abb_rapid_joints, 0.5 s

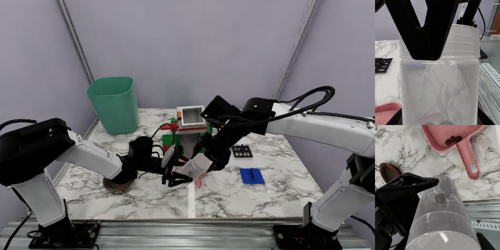R joints 61 93 87 -57 -12 89, 159 -44 198, 4 49 -87, -42 -78 -46, 62. L joints -53 100 36 51 41 7, 165 -7 137, -8 -98 -18, -100 8 1, 63. Camera -176 7 636, 77 -1 -64, 0 -100 1
T_ROB_R: MoveAbsJ [61.4,92.8,86.8,-57.4,-12.1,89.0], vmax, fine, tool0;
T_ROB_R: g_MoveTo 62.0;
T_ROB_L: MoveAbsJ [-53.5,99.8,35.9,50.9,40.9,7.0], vmax, fine, tool0;
T_ROB_L: g_MoveTo 62.6;

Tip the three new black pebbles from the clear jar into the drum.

T_ROB_R: MoveAbsJ [61.7,92.3,86.3,-57.0,-12.1,40.3], vmax, fine, tool0;
T_ROB_R: g_MoveTo 50.9;
T_ROB_L: MoveAbsJ [-53.5,99.8,35.9,50.9,40.8,7.0], vmax, fine, tool0;
T_ROB_L: g_MoveTo 37.9;
